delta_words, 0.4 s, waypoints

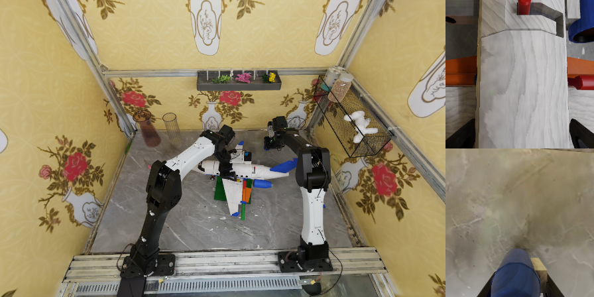R 265 787 681, -8 87 48, 99 3 12, 43. L 55 714 461, 49 87 -8, -12 -2 -99, 92. Camera 849, 0 77 64, 100 0 0

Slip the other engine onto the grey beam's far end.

R left 14 up 25 near 24 tipnear 7 cw 11 tipleft 17 close 14 L left 9 up 30 away 2 tipaway 3 ccw 1 tipright 2 open 1
